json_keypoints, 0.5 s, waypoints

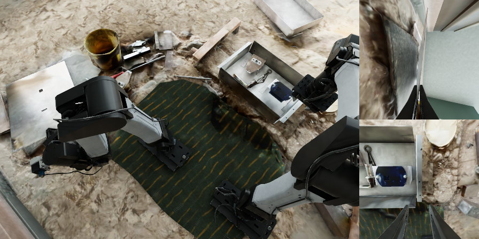R 361 -110 127, 19 -3 -98, -14 -99 0, 40. L -236 475 67, -8 98 -19, -3 19 98, 7. Camera -118 0 688, 29 25 -92, 65 -76 0
{"right": {"points": [338.0, -107.0, 245.2, 364.7, -80.6, 127.3, 356.3, -140.4, 127.5]}, "left": {"points": [-226.9, 357.2, 90.4, -236.4, 477.2, 80.3, -235.5, 472.0, 53.7]}}

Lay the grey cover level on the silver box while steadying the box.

{"right": {"points": [338.1, -106.9, 245.2, 364.8, -80.1, 127.3, 356.4, -140.5, 127.5]}, "left": {"points": [-225.8, 360.6, 105.2, -232.0, 481.1, 101.4, -232.7, 477.4, 75.2]}}
